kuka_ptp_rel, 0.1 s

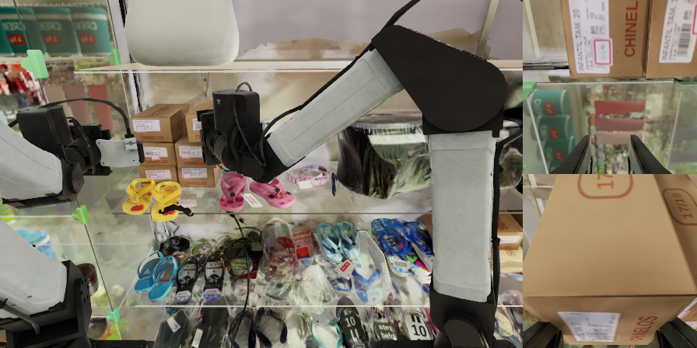R joints 57 103 61 41 33 89, 358 115 175, 91 41 -1, 1 -3 -100, 59. L joints 19 61 21 40 19 90, 349 335 156, 100 0 0, 0 1 -100, 25. Camera -250 -3 336, 91 1 -41, 0 -100 -1

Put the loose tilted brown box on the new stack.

R: PTP_REL {A1 -0.02, A2 0.81, A3 0.71, A4 0.03, A5 -0.03, A6 0.05}
R: GRIP(53.6)
L: GRIP(23.8)
